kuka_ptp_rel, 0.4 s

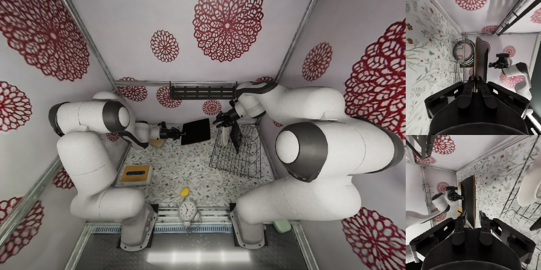R joints 20 -11 -19 -138 52 117 -72, 459 -150 300, 1 75 -66, -2 -66 -75, 32. L joints -1 23 4 -133 -87 91 20, 471 81 192, 1 -100 -6, 0 -6 100, 5. Camera -127 -51 896, 64 -1 -77, -1 -100 0

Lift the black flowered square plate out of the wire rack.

R: PTP_REL {A1 -1.29, A2 -0.22, A3 1.85, A4 2.10, A5 -10.83, A6 3.30, A7 10.14}
R: GRIP(31.8)
L: PTP_REL {A1 -0.81, A2 3.71, A3 1.60, A4 6.75, A5 3.91, A6 5.77, A7 -2.92}
L: GRIP(0.4)
